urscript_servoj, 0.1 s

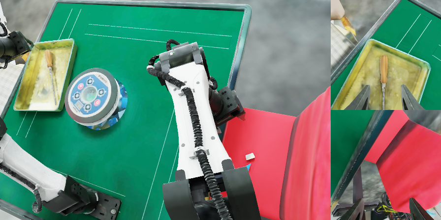R joints 29 117 98 -88 21 -4, 314 -125 387, -6 -43 -90, 60 -74 31, 63. L joints 44 122 107 -38 4 6, 413 606 421, 48 37 -80, 60 -80 0, 45. Camera 173 -168 956, 22 34 -91, 29 -92 -27
servoj([0.5050, 2.0407, 1.7178, -1.5345, 0.3588, -0.0774]) # right
rq_move(83) # right
servoj([0.7610, 2.1334, 1.8762, -0.6668, 0.0670, 0.0965]) # left
rq_move(133) # left

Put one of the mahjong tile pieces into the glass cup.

servoj([0.3580, 1.9207, 1.6307, -1.4889, 0.2044, 0.3058]) # right
rq_move(110) # right
servoj([0.7635, 2.1116, 1.8549, -0.7220, 0.0671, 0.0886]) # left
